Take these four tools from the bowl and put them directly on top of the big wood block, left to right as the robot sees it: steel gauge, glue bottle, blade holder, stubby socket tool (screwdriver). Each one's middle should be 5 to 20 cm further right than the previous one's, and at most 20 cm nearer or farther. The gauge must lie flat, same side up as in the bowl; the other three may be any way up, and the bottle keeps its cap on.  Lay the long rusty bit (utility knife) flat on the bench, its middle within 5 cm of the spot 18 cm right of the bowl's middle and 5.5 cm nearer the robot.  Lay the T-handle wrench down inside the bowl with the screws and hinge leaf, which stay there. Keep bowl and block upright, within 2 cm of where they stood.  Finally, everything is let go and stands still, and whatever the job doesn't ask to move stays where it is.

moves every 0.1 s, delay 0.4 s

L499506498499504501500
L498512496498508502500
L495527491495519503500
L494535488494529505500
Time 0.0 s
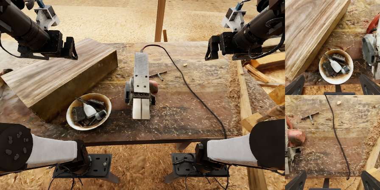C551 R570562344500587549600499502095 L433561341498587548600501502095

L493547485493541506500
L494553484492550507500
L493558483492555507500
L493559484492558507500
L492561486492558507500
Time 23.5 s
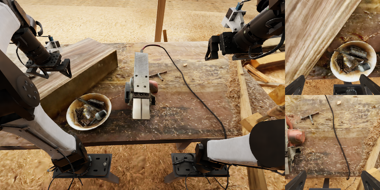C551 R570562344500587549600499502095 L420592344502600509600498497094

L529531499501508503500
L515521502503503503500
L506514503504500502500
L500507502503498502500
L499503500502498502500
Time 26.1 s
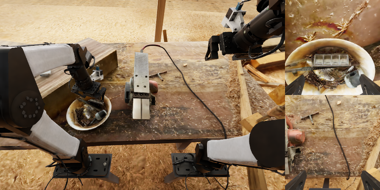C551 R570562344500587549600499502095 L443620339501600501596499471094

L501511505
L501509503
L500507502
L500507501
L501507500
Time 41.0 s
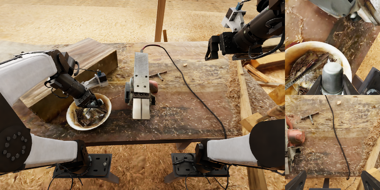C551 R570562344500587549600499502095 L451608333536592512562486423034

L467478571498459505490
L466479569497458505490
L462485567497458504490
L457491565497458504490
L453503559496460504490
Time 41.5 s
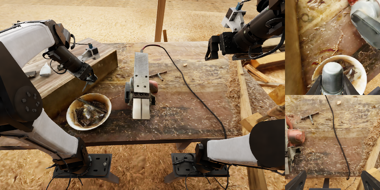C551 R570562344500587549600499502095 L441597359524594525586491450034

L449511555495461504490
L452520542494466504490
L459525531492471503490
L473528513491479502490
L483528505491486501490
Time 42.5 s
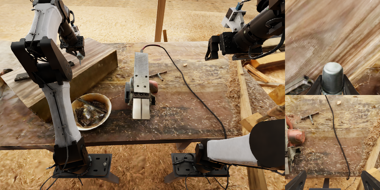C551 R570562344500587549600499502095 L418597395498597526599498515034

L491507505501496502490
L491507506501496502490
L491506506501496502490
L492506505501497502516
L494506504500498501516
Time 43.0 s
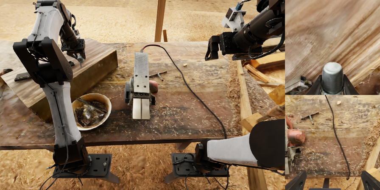C551 R570562344500587549600499502095 L418599394498597523599498516034

L497506503500499500515
L500505501
L500505500
L500505499
L501505499
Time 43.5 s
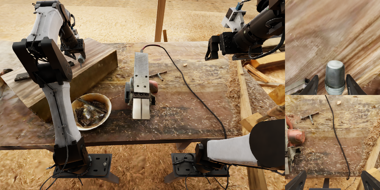C551 R570562344500587549600499502095 L415599396495597525598500519049

L501504498
L501502498
hold
L501498499
L501498500
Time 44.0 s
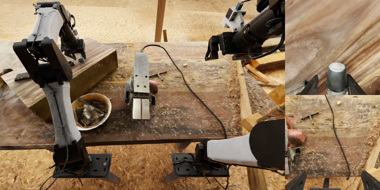C551 R570562344500587549600499502095 L415600396496597524598500519049

L501498500
L501498500
L501498500
L500498500
L500498500
L500498500
L500498500
L500498500
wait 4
R493503500500498500500 L500495499
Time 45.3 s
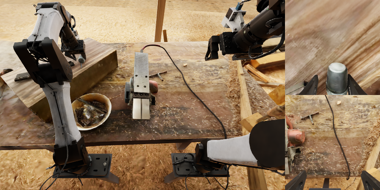C551 R570562344500587549600499502095 L415600396496597524598500519049

R486505500500496500500 L500490499502500501500
R469512499500492500500 L499477498505499502500
R456515499501489499500 L499468496507499502500
R441519498501486499460 L492454488510497503500
R435521500502485499460 L485440480514495504500
R431523502502485499460 L472440465514493504540
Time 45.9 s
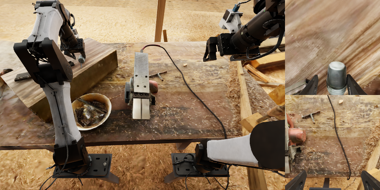C551 R564565343496588547600500509095 L415599396495597525598500519049

R431524504503485500470 L461449457513492504540
R431523505503486500480 L453464452511492503526
R429524507503486500494 L449476451509493503506
R427526508503485500500 L451481451507495502500
R427527508503485500500 L454481452507496502500
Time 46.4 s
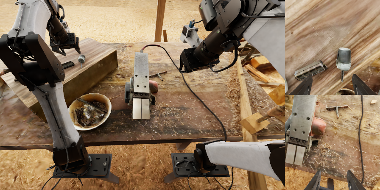C551 R537574340484589542594500535032 L408585385491594532596500527089

R426526507503485501500 L461480458508498503500
R424525507503484501500 L468481461507499503500
R423525506503483502500 L480483475506501503500
R421522507503482502500 L489486485506503502500
R418517507504481504500 L499490495505504502500
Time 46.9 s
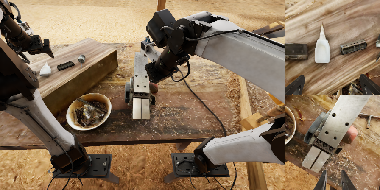C551 R504587339475590535579499561027 L383579360484593533590500543094

R416516505504480504500 L504491499504504501500
R416518502503479504500 L506490501504504502500
R416520500502478503500 L505490502505503502500
R419522500501478503500 L505490501504503502500
R423523498500478503500 L505490501504502502500
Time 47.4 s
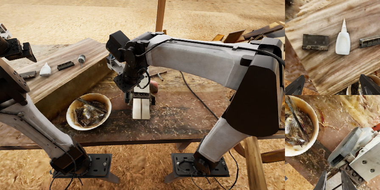C551 R477599339469591528565498576027 L378578354483592534590500544094

R436523497500481502500 L504490501504502502500
R448523496500484501500 L502494502503501501500
R467519496500489500500 L501498502
R480515496499493500500 L500502502
R491510496499495499500 L500502501
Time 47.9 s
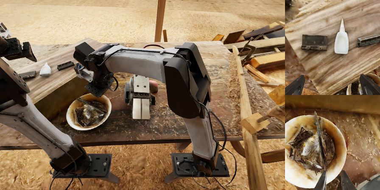C551 R444610340460590519542499591027 L379575353483591537591500542094

R493505496499497500500 L500503501
R494503496 L500502501
R495504496 L500502501
R495504496
R495504496 L499502500
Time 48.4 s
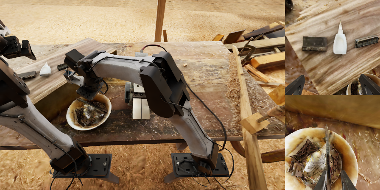C551 R438614340459590517537499593027 L379575354483591539591500541094

R497504495
R498504496
R500502497
hold
hold
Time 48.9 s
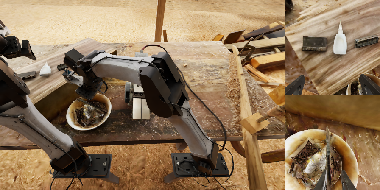C551 R437615340459590516536500593027 L379575354483591539591500541094

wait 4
R497503500
R493507499
R488514500
R483521500501500500500
R482524502
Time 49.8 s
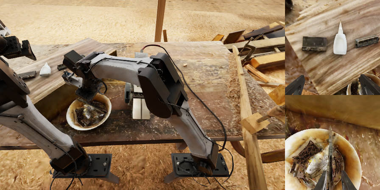C551 R437616339459590515535500594027 L379575354483591538591500541094

R481523505
R484515507502501503500
R487508509503502503500
R490501508503502503500
R491498507503502503500
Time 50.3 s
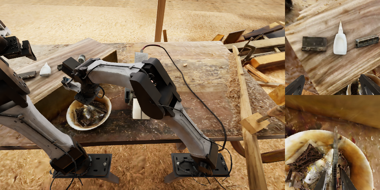C551 R433625338461591513533501595027 L379576354483591538591500541094

R493498506502502503500
R495498505502502502500
R495499505502502502500
R496499505502502502500
R496499505502502502473
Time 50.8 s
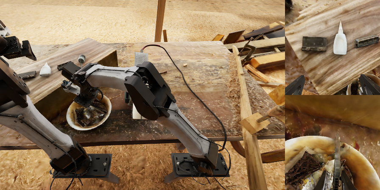C551 R431627339460591513533501595027 L379576354483591538591500541094

R496499504502502501473
R498500503501501501491
R498500502501501500491
R499500501500500500491
R499496500
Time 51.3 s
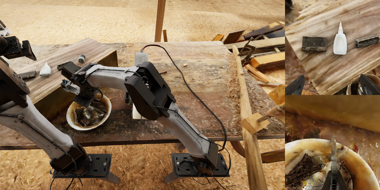C551 R430627339459590514533500594010 L379576354483591538591500541094

R500492500
R500482499
R502473499
R504466498
R507465496
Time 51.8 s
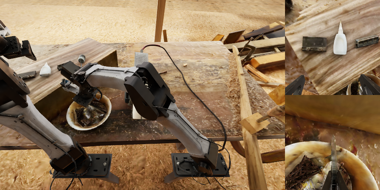C551 R429626340459590515534500594010 L379575354483591538591500541094

R509476495498500496491
R511487493497500495491
R512499493497500494491
R512504493497500494491
R509504494498500496491
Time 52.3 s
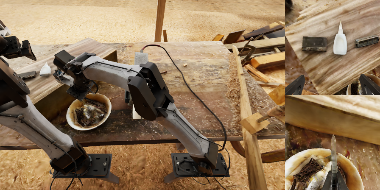C551 R426612342454587518534499594010 L379575354483591538591500541094

R507501496498500497491
R506500496
R506500496
R505499497
R503498498
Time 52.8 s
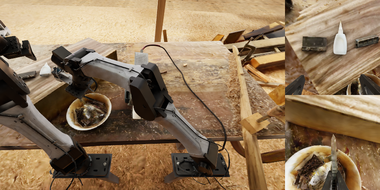C551 R427612341457589516534499594010 L379575354483591538591500541094

R502498499
R501497500
R500497500
R500497501
R500497501
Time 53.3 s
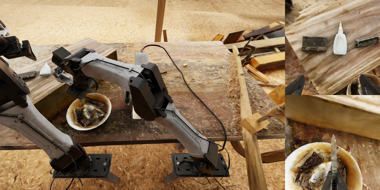C551 R429613340459590515534500594010 L379575354483591538591500541094

R500497501
R500497501
R500497501
R500497501
R500497500
R500497500
R500497500
R500497500
R500497500
R500497501
R500498500
R500497500
R506497496500498500491
R512497491500497499491
R525495480500493498491
R533492473501490499491
R544490462501486499491
R547488456501483500491
R549489452501481500491
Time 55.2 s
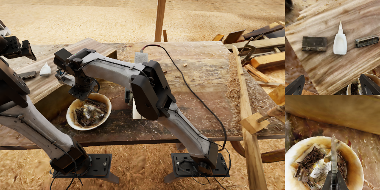C551 R434614337463592513533500594010 L379575354483591538591500541094

R550493450500480499491
R551502451499480497491
R553509452498480496491
R547521459498481496491
R540529465498482496491
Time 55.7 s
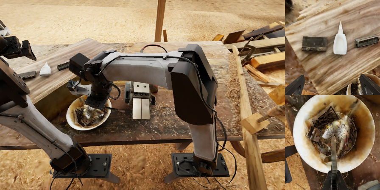C551 R459609320467594508517498599010 L379575354483591538591500541094

R521537478498486497491
R507541488498489498491
R491542499498492500491
R483544504498495501491
R481545506498496500491
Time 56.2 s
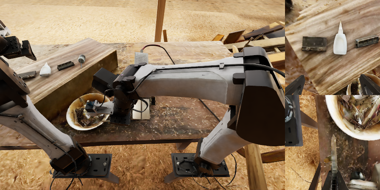C551 R480615305472596500497499600010 L379575354483591538591500541094

R484542506498497500491
R487534505498498500491
R490530503497498500491
R495525501497498499491
R498522499497499499491
